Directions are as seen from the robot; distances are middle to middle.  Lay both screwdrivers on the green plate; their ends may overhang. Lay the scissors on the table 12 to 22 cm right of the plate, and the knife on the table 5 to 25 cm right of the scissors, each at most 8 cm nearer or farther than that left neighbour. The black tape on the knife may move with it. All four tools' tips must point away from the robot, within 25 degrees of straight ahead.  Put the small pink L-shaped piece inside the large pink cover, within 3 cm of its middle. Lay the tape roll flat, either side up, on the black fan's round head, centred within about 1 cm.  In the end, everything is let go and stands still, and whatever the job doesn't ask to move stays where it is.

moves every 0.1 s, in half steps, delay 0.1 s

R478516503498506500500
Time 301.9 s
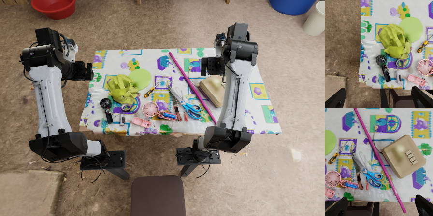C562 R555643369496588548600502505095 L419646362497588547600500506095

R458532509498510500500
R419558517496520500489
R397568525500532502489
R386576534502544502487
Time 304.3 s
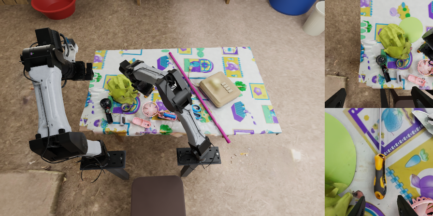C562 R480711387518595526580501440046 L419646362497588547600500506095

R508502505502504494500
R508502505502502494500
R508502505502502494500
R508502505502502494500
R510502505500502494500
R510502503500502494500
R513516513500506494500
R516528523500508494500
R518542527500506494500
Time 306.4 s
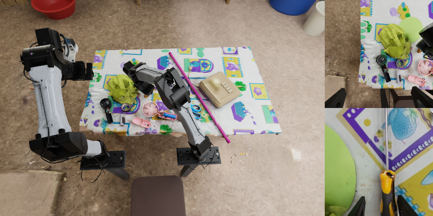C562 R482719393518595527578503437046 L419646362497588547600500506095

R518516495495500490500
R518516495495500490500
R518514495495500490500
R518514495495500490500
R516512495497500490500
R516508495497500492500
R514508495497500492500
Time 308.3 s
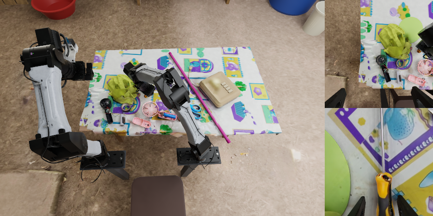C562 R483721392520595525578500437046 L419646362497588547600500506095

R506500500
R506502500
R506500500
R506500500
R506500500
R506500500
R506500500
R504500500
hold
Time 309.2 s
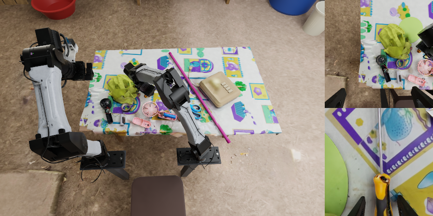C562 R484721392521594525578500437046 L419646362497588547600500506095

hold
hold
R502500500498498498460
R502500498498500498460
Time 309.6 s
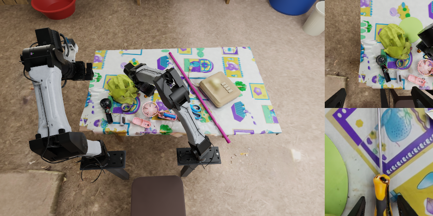C562 R484721392521594526578500437025 L419646362497588547600500506095

R500500500500500500475
R500500500500500500479
R500500500500500500478
R500500500500500500478
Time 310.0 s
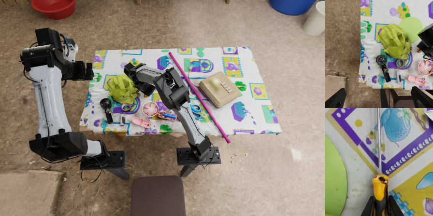C562 R484721392522594525578499437022 L419646362497588547600500506095

R494478494
R489456487
R467424510500464500490
R441394542504430504490
R412398592507414508490
R402422623504410506490
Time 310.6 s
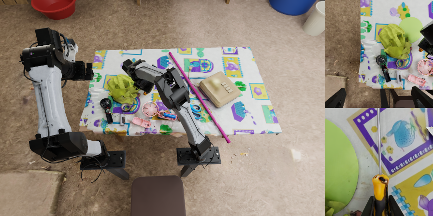C562 R479711397517594530590498456022 L419646362497588547600500506095

R414478620500408504490
R440536592494406496490
R473564542487428491490
R471550520492452499490
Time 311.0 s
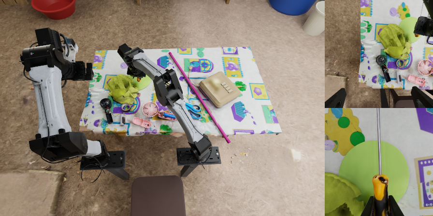C562 R470713415505594533600497494022 L419646362497588547600500506095

R469526510498472506490
R463510513505482512490
R465514512505490514490
R469522510503492512490
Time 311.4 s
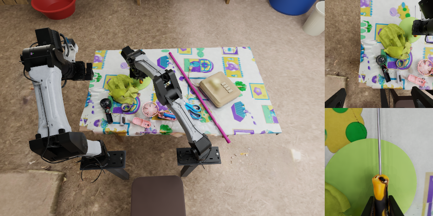C562 R470718416503595532600495504022 L419646362497588547600500506095

R470514508503494512490
R472508508503496512490
R474504504503496510490
R476500504503496510490
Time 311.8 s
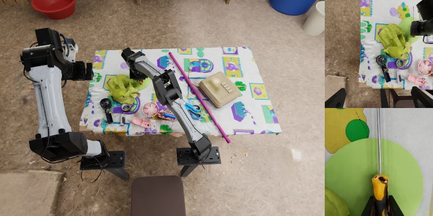C562 R469720417502595533600496504022 L419646362497588547600500506095

R476500504501496510490
R476498504501496510490
R476496504501496510490
R476496504501496510490
R476496504501496510490
R476498504501496510490
R476498504501496510490
R478496503501498510490
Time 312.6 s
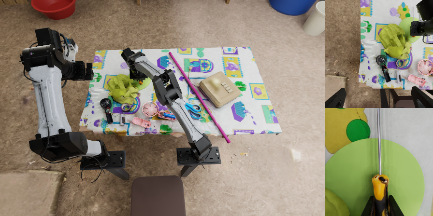C562 R469720417502595532600496505022 L419646362497588547600500506095

R478496503501498510490
R478496503501498510490
R472496504503498510490
R464496504503498510490
R462496505503498510490
R464498502501498508490
R472498496498498506490
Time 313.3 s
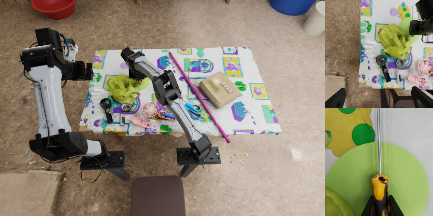C562 R467720418501594534600497506022 L419646362497588547600500506095

R476498494498498506490
R480498493498500506514
R480498493498500506512
R480498493498500506511
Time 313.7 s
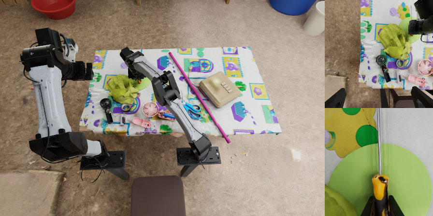C562 R466720418501594533600497506033 L419646362497588547600500506095

R480498493500500506500
R480496495501500508500
R480494495501500508500
R482472495501500508500
R482450495501500508500
R480400497507498512500
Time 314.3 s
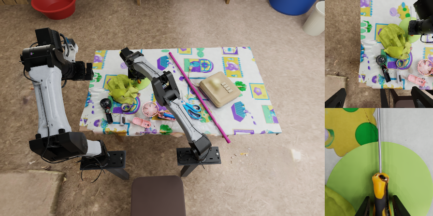C562 R466719418501595533600497506033 L419646362497588547600500506095

R480362497511498515500
R518362469503480508500
R554358444494464502500
R597386417494456500505
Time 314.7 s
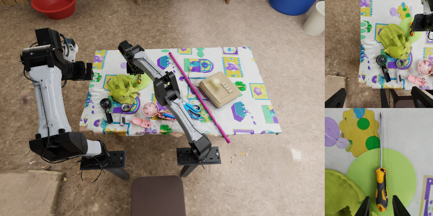C562 R469706413500595531599496513033 L419646362497588547600500506095

R615406422503458508505
R625444423509458513505
R610468436513458517500
R600482441515454519500
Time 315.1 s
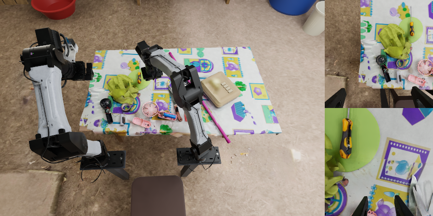C562 R495699396497597523596496529040 L419646362497588547600500506095

R596484441517452519500
R600482439517452519500
R602480437517452517500
R600492437517452515506
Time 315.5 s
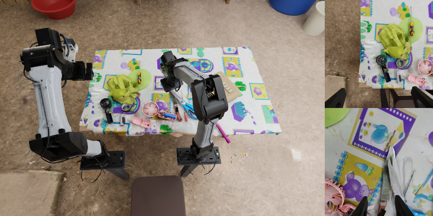C562 R518702382490597522589499545040 L419646362497588547600500506095

R598508435515450513506
R569532453513446511500
R540550471513442511500
R502546500513450511500
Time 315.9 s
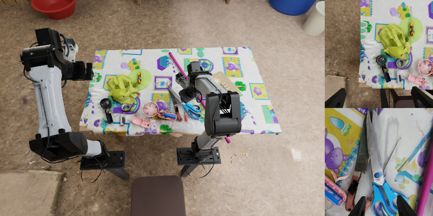C562 R536708371484597519580502560045 L419646362497588547600500506095

R479536513513460511500
R471516522513474511500
R475500520513484511500
R479492513511490511500
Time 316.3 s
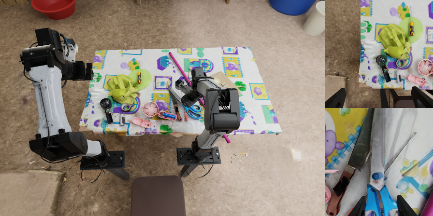C562 R536714372480596518571501571045 L419646362497588547600500506095

R480492507509494511500
R480492505507496512500
R482492503505496510500
R482490503505496510500
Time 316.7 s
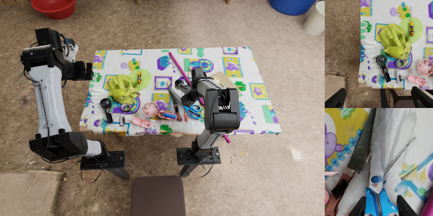C562 R535714372480596519570500572045 L419646362497588547600500506095

R482490503505496510500
R482490503505496510500
R482490503505498510500
R482490503505498510500
R484490503505498508500
R486492503505498508500
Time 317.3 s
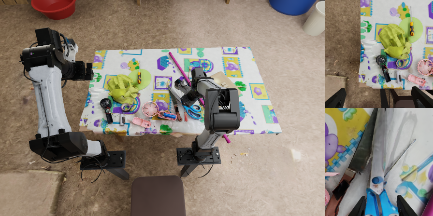C562 R535714372479596520570501572045 L419646362497588547600500506095

R486492501503498508500
R486492501503498508500
R488492501503498508500
R488492501502498506500
R488492501502498506500
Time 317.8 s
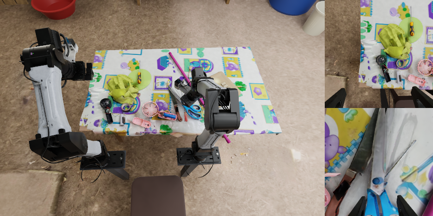C562 R535714372478595520569501572045 L419646362497588547600500506095

R488492501502498506500
R488492501502498506500
R488492501502498506500
R488492501502498506500
R490492501502498506500
R492492503
R494494502
R496494502
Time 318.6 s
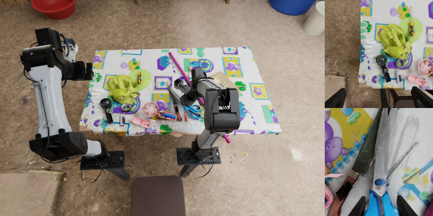C562 R534713372476595520569503572045 L419646362497588547600500506095

R498494502
R498494502
R498494502
R498494502
R498494502
R498494502
R498496502
hold
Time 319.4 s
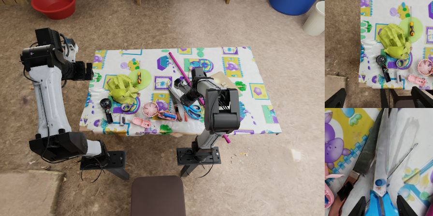C562 R533713372475595520569503572045 L419646362497588547600500506095

hold
hold
R494514504502496500500
R488530507502492500500
R487540509500492500500
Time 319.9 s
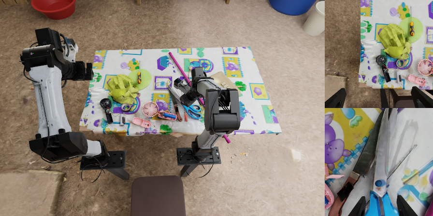C562 R533713373475594522568501574045 L419646362497588547600500506095

R488544507
R492540507
R494534506
R498526504
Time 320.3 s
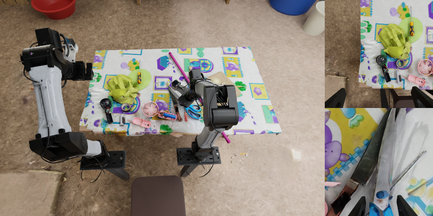C562 R531718374474594521566501575045 L419646362497588547600500506095

R500520500
R502516498
R502516496
R502516496
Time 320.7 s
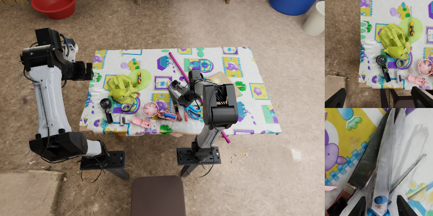C562 R531718375474594522566501575045 L419646362497588547600500506095

R502516494
R502516494
R502516494
R502516494
R502516494
R502516494
R502514494
R502510496
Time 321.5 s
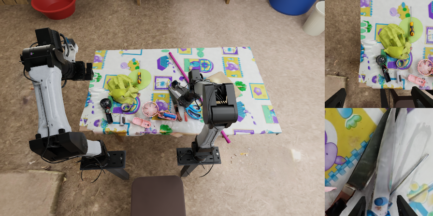C562 R531720375474594520566502575045 L419646362497588547600500506095

R500504498
hold
hold
R500502498500502500460
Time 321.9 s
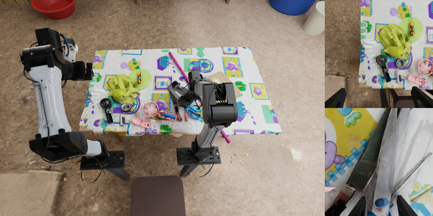C562 R531720374474594520566502575045 L419646362497588547600500506095

R502502498500502500460
R502502498500502500465
R502502498500502500465
R502502498500502500465
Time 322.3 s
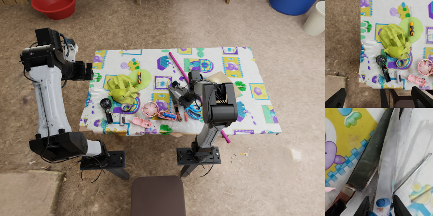C562 R531720374474594520566502575035 L419646362497588547600500506095

R502480498
R502458498
R502410498
R502364504
R483344545506528500490
R469354570502554500490
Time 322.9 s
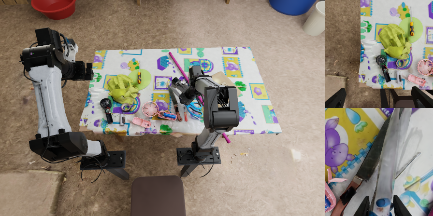C562 R530705377474594523567501574035 L419646362497588547600500506095

R448414596494564498490
R446464616490568497490
R447506632488570497490
R449514642494570494490
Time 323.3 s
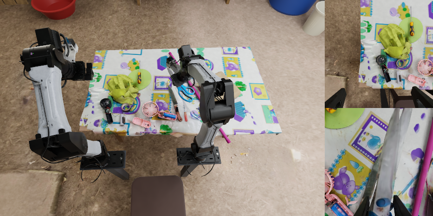C562 R518697395480595526584503555035 L419646362497588547600500506095

R448506650500568496490
R446502654506564496490
R452516646504566496490
R459536631502568494490
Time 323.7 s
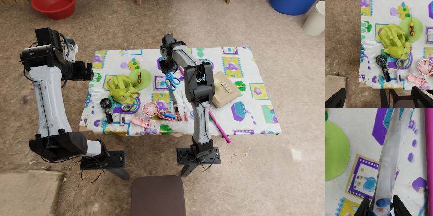C562 R505701421487595530596504529035 L419646362497588547600500506095

R480556594500566494490
R498568558497562492490
R516554523495544492490
R519534519501530492490
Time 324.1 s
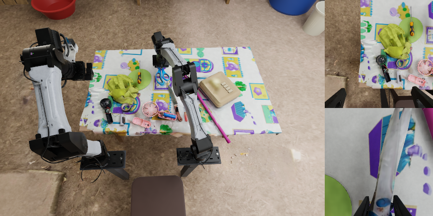C562 R499715433496596529600503503035 L419646362497588547600500506095

R517516515506518494490
R513508519508512493490
R513516519508508493490
R513524517506506494490
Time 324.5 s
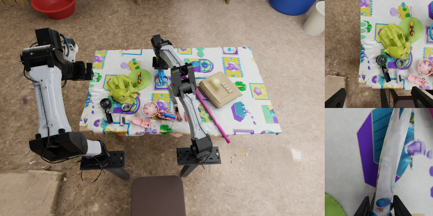C562 R500718434498596529600503498035 L419646362497588547600500506095

R513520515506504494490
R513510513506504494490
R513504513506504494490
R513504513506504494490
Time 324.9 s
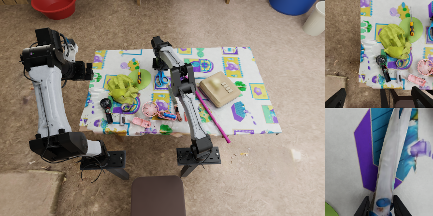C562 R500720434498596529600503498035 L419646362497588547600500506095

R513502513506504494490
R513502513506504494490
R513502513506504494490
R513502513506504494490
R513502513506504494490
R513504511506504494490
R509504509504504496490
R506504506
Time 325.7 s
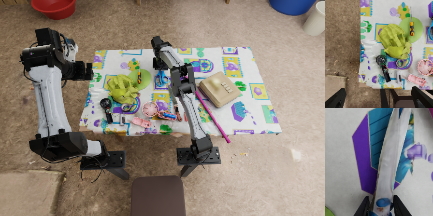C562 R501720435501595531600501497035 L419646362497588547600500506095

R504504504
R504504504
R504504504
R504504504
R504504504
R504504504
R504504502
R502504502
R502504502
R502504502
R502504502
R502504502500500500514
R502504502500500500509
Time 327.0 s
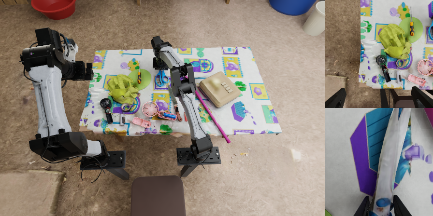C562 R501720435501595531600500496035 L419646362497588547600500506095

R502504502500500500508
hold
R504498500
R502496498
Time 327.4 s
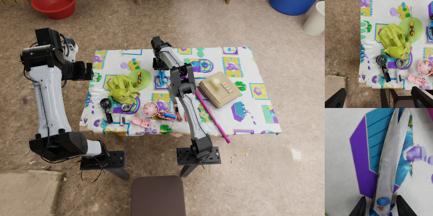C562 R501720436501595531600500496044 L419646362497588547600500506095

R502498498
R502476498
R502454498
R502410498502500500500
R502376496504500502500
R517370457498496498500
R532382416490492495500
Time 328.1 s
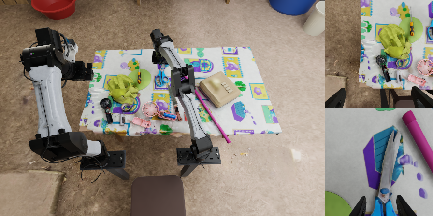C562 R500704439499592538600503496044 L419646362497588547600500506095

R553426362483492493494
R558428348496490498494
R556438350508490503495
R546446375521490509500
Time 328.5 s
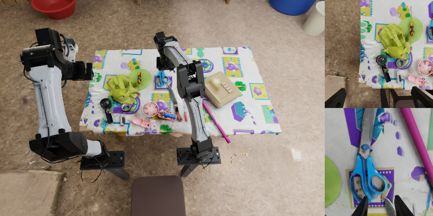C562 R511700410505597523600495499038 L419646362497588547600500506095

R540466385521490511500
R542482381517488509500
R544486377515488509494
R546486373515488509494
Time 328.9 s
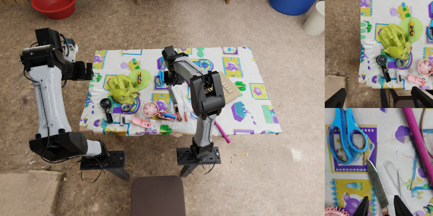C562 R520700387503596526600496502034 L419646362497588547600500506095

R545488371513490509495
R545494367511490509500
R545510369509488507500
R545526369507488508500
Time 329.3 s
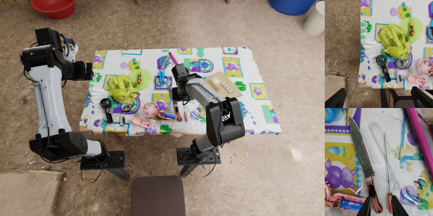C562 R530701364501595530600498505030 L419646362497588547600500506095

R532548404502488506500
R520564439502486506500
R503558480502488506500
R494544502504490506500
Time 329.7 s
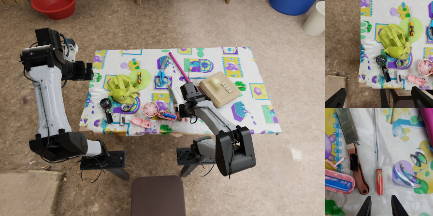C562 R536712349500596528600498508030 L419646362497588547600500506095

R487514517509492507500
R487502515509492507500
R490498507507494508500
R492498501504494506500
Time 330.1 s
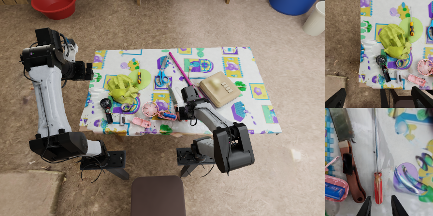C562 R536714352499595531599498510030 L419646362497588547600500506095

R492500497502496506500
R492498497500496506500
R492498495500496506500
R494498494500496504500
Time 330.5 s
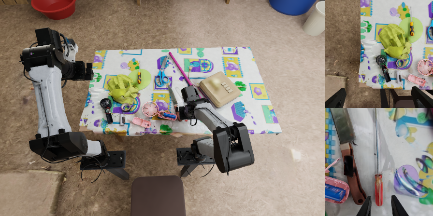C562 R536714352498595532599498510030 L419646362497588547600500506095

R494498494
R494498494500496504500
R494498494500496506500
R494498494500496506500
R492498495500496506500
R494498494
R494498494
R492512501480496503500
R490524507460496501500
R489528513466496500500
R487522509482496503500
R488510499498496506500
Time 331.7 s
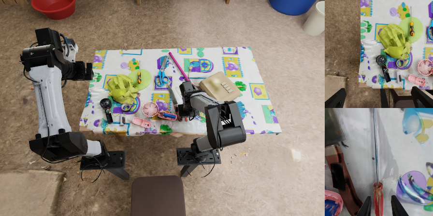C562 R536720354501599514599497510030 L419646362497588547600500506095

R490508503503496508500
R492510497500496506500
R491508493498496506500
R493502490498496506500
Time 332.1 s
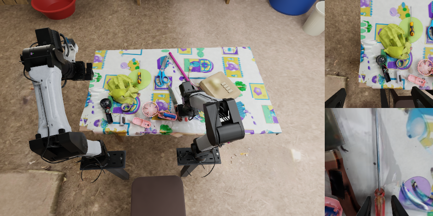C562 R535721355501599516599498511030 L419646362497588547600500506095

R493500490498496506500
R493500488498496506500
R493500488496496506500
R495500488496496504500
